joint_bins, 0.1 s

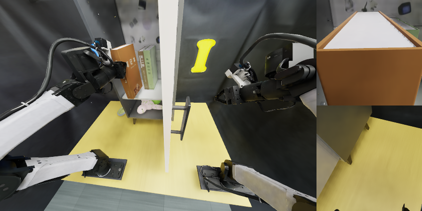R joints -9 59 80 -70 -24 -18, 249 -277 446, 66 32 -68, 35 -93 -9, 56. L joints -26 61 70 -9 -18 -1, 348 205 571, 99 -12 0, -12 -99 2, 41. Camera -98 -32 707, 73 11 -67, 9 -99 -6

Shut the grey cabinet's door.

132 121 120 136 120 128 129 128 121 131 113 132 128 82
